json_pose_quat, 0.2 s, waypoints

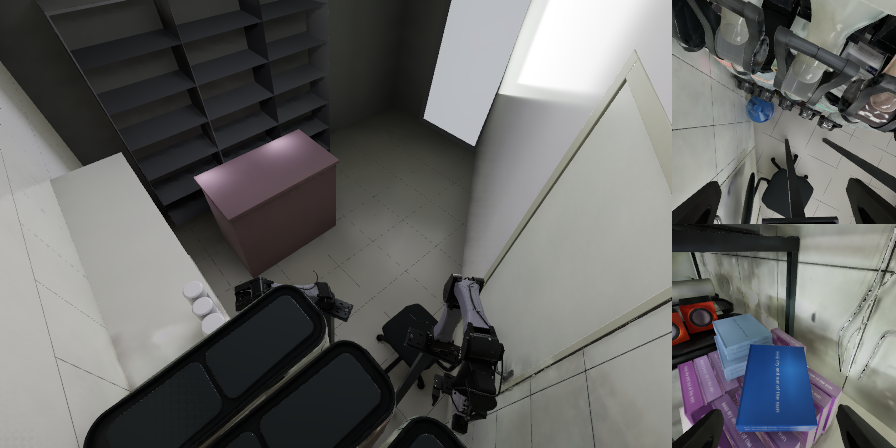R 403 -482 165, 91 40 -13, 41 -91 2, 84. L 278 273 514, 44 -2 -90, -1 -100 1, 92. Camera 554 42 1526, -59 -25 -77, -39 92 0
{"right": {"position": [0.403, -0.482, 0.165], "rotation": [0.130, -0.733, -0.163, -0.647], "gripper": 0.084}, "left": {"position": [0.278, 0.273, 0.514], "rotation": [0.008, 0.974, -0.004, 0.227], "gripper": 0.092}}

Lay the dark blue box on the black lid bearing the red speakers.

{"right": {"position": [0.403, -0.483, 0.145], "rotation": [0.154, -0.759, -0.154, -0.614], "gripper": 0.087}}
